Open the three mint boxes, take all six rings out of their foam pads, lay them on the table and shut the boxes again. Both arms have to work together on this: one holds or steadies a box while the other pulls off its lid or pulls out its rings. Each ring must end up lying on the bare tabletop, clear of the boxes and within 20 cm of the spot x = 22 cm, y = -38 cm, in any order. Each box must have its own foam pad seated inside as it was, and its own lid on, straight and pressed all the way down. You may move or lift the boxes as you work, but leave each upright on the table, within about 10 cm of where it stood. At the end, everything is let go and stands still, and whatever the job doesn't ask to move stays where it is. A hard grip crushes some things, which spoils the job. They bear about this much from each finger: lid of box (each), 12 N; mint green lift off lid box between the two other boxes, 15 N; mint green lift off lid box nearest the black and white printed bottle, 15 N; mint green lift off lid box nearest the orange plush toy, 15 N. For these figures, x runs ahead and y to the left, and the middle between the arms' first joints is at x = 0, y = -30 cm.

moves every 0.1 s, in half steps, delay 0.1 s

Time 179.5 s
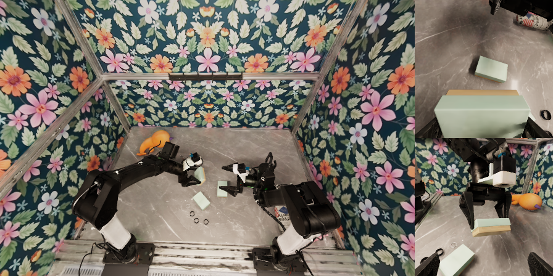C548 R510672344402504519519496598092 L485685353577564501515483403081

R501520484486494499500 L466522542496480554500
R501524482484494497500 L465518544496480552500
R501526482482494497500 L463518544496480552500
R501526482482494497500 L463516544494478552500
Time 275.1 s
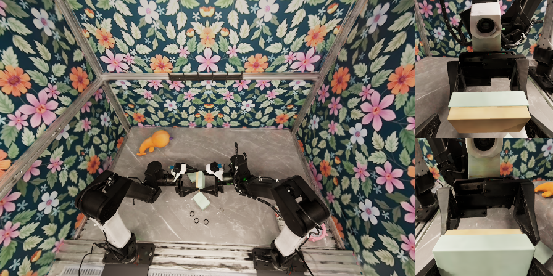C548 R487677341402521501503506600081 L486674343600505501501499400092

R543494508504502489500 L471470491498506502500
R545498508506500479500 L455484492493506503500
R535504507506498467500 L445522498489500504500
R531510510505498460500 L443554502487494504500
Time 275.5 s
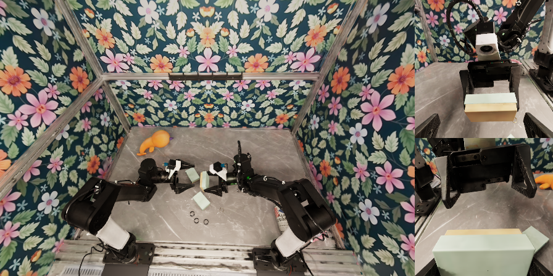C548 R493678342404528502504507600081 L481667345600503504503504400092

R527516507503498464500 L456566494487496506500
R531526506499500459500 L476550489489500504500
R535530507501500453500 L493524484496506501500
R537528511502500447500 L497514481496508499500
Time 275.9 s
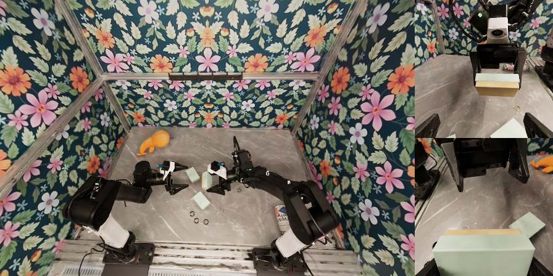C548 R496680342411545501505506600081 L474673347599505510510500400092

R539532511502500445500 L497518481494508501500
R541540508498502443500 L497520481491508502500
R540550503495500440500 L499520484491508502500
R538548503495500440500 L499520484489508502500
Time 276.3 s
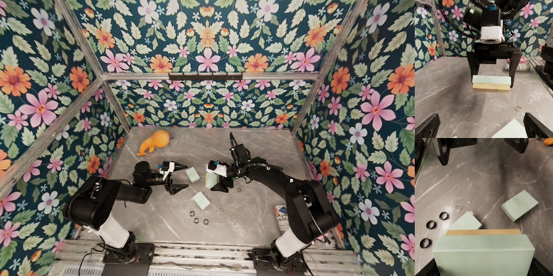C548 R501684344428569503508503600081 L474672346599504510510502400092

R539542507497500440500 L499520484489508502500
R541540508497500440500 L499520484489508502500
R541538510497500440500 L499520484489508502500
R543538510497502440500 L499520484489508502500
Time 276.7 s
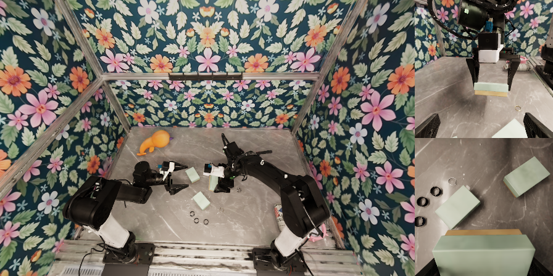C548 R506689345450587502508502600081 L474672346599504510510502400092

R543536510497502440500 L499520484489508502500
R543536508497502440500 L499518486489506502500
R543534510497502440500 L498516489491504502500
R541536508497504440500 L499510494
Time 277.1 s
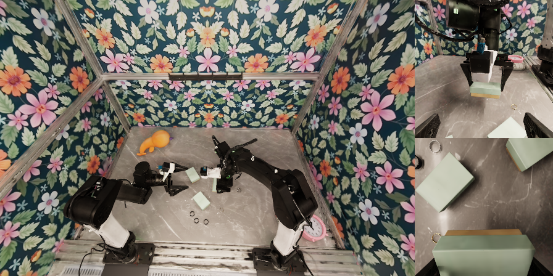C548 R509693346473596502508501600081 L474673345600505507507500400092

R541534508497506442500 L498508498
R535544507498506457500 L498506498
R531548506497504473500 L498506498
R525538507499504486500 L498504498
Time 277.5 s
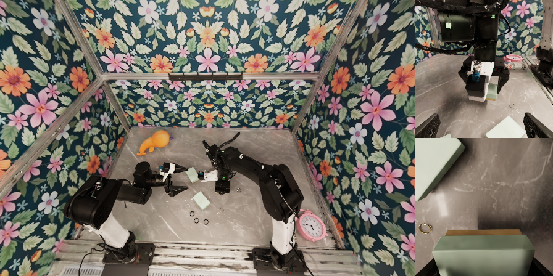C548 R513699347498600501508499600081 L474674345600505506506499400092

R518542503498502491500 L498504498
R509542506 L498504498
R507544507 L498504500
R505542507 L498504500
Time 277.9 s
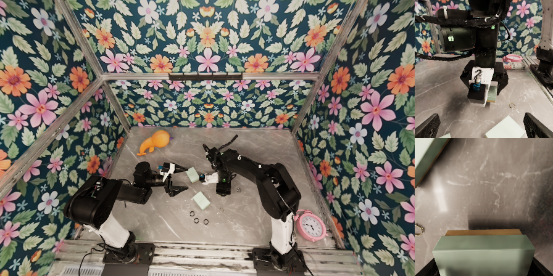C548 R515703346501600501508499600081 L474674345600505506506498400092

R505532507
R504528509
R505528507
R505526505
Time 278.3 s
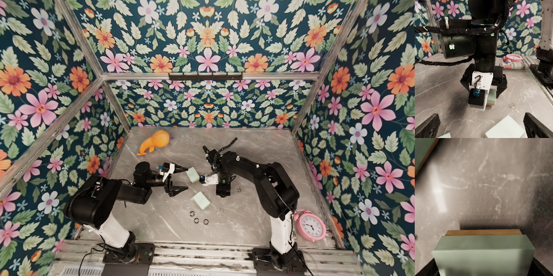C548 R515706347501600501508499600081 L474674345600505506506498400092

R506530503
R505530505
R507528503
R507524503
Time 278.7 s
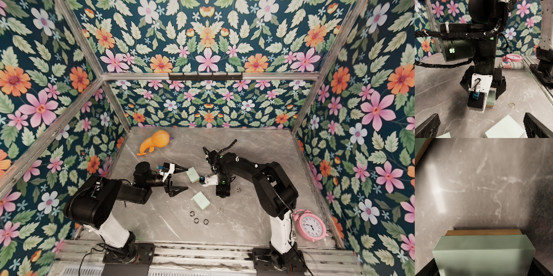C548 R515708347501600501508499600081 L474674345600506506506498400092

R507518503
R506516503
R507516503
R507516503
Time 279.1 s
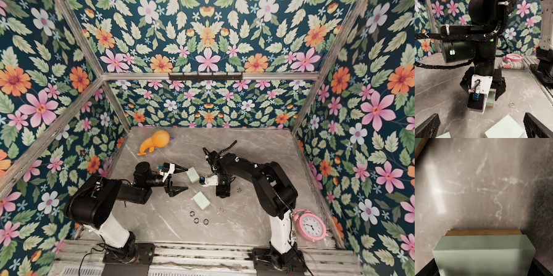C548 R515709347501600502508498600081 L474675344600506506506498400092

R508516501
R508516501
R508516501
R508516501
R508514501
R506514501
R504514499
R504512499
R504512499
R504512499
R504512499
R504512499
R504512499
R502512500496502499512
R502510498496502499512
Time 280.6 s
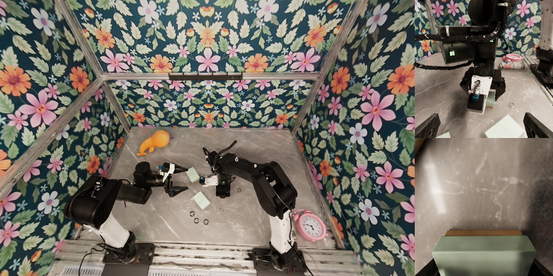C548 R515710347501600501508499600083 L474675344600506506506498400092

R502506500498502500508
R499494504
R499490504
R499490504
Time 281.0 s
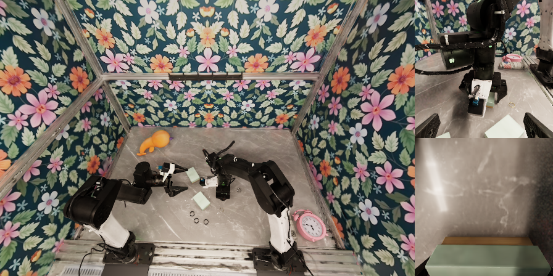C548 R515712346503600499508501600092 L474675344600506506506498400092

R499476504
R499460504
R499446504
R499432506
R497416506
R499406504505500505500
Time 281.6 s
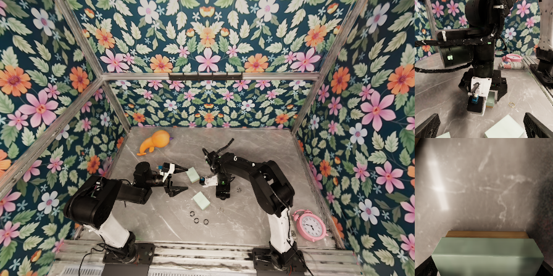C548 R515710346504600498509502600092 L474675344600506506506498400092

R500374502505500505500
R502348500503500505500
R503374496
R508414489
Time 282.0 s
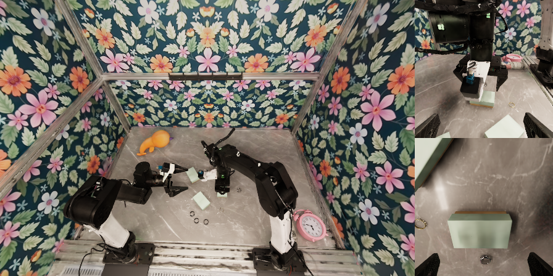C548 R513693349501600501509499600092 L474675344600506506506498400092

R516456479
R512470482
R506470491
R503470494
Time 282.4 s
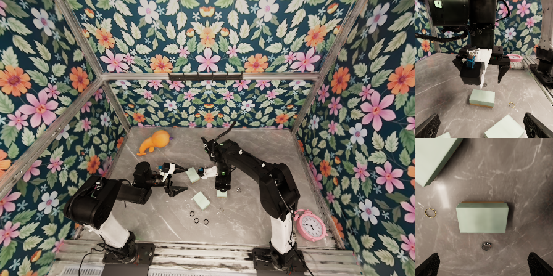C548 R515691347503600499509501600092 L474675344600506506506498400092

R503470496
R502472498
R500472498503500505500
R500472498505500505500
R500472498503500505500
R500470498503500505500
R500470498505500505500
R500470498505500505500
R500472498503500505500
R500472498503500505500
R500470498505500505500
R500470498505500505500
R500472498503500505500
R500472498503500505500
R500472498503500505500
R500472498503500505500
R500470498503500505500
R500472498505500505500
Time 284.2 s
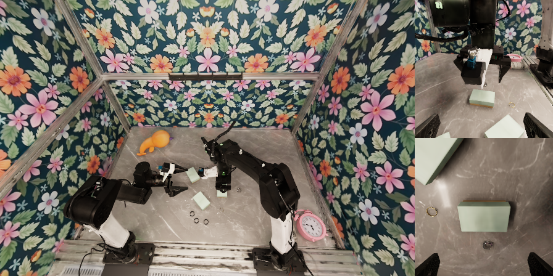C548 R515691347504600498509502600092 L474675344600506506506498400092

R500474500505500505500
R498478502
R498484502
R498486502
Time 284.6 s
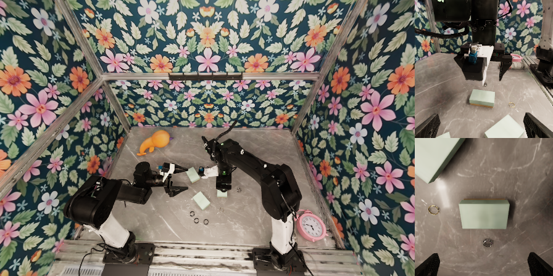C548 R515689347503600499509501600092 L474675344600506506506498400092

R498486502
R498486502
R498486502
R498486502
R498486502
R500490502
R500496500
hold
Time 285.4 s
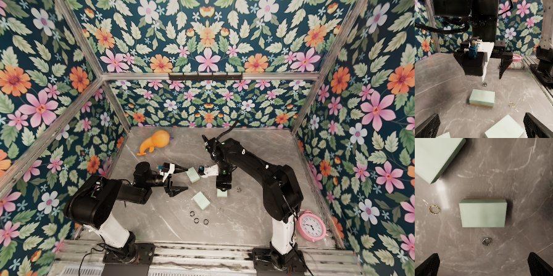C548 R515687347502600500509500600092 L474675344600506506506498400092

hold
hold
hold
hold
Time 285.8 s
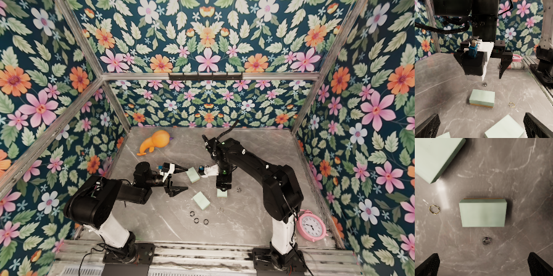C548 R515687347502600500509500600092 L474675344600506506506498400092

done
